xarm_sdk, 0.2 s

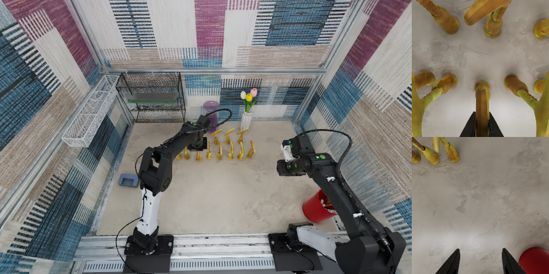R 261 -284 185, 40 0 -91, 1 -100 0, 44. L 437 103 105, 29 1 -96, 1 -100 -1, 12. Camera -113 60 883, 63 0 -78, -1 -100 -1
right.set_servo_cartesian([260.9, -284.4, 184.9, -179.9, -23.9, 0.4])
right.set_gripper_position(406)
left.set_servo_cartesian([437.0, 103.4, 104.5, -179.6, -16.9, 0.6])
left.set_gripper_position(112)

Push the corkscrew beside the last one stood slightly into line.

right.set_servo_cartesian([260.6, -284.5, 185.0, -179.9, -23.9, 0.4])
right.set_gripper_position(407)
left.set_servo_cartesian([443.8, 103.8, 109.7, -179.3, -15.9, 0.1])
left.set_gripper_position(0)
